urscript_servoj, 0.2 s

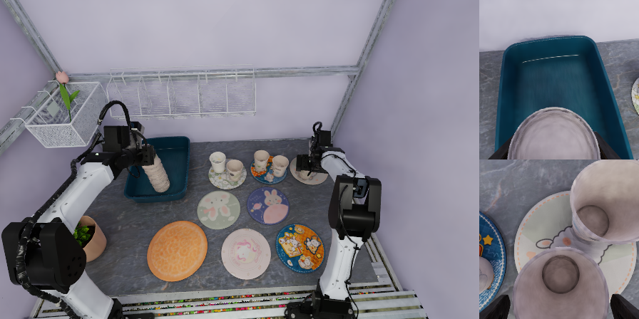R joints -10 120 94 -32 0 0, 518 -391 81, 51 -8 -86, -17 -99 0, 87. L joints -4 102 89 -28 1 0, 508 264 221, 75 -6 -66, -8 -100 0, 58. Camera -63 -49 818, 65 -4 -76, -6 -100 0
servoj([-0.1699, 2.0942, 1.6412, -0.5670, -0.0035, -0.0010]) # right
rq_move(15) # right
servoj([-0.0784, 1.7734, 1.5530, -0.4913, 0.0091, 0.0016]) # left
rq_move(96) # left

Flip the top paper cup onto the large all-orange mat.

servoj([-0.1394, 1.9980, 1.7348, -0.6994, -0.0824, 0.0926]) # right
rq_move(17) # right
servoj([-0.0863, 1.7729, 1.6615, -0.6348, 0.0003, -0.0003]) # left
rq_move(127) # left
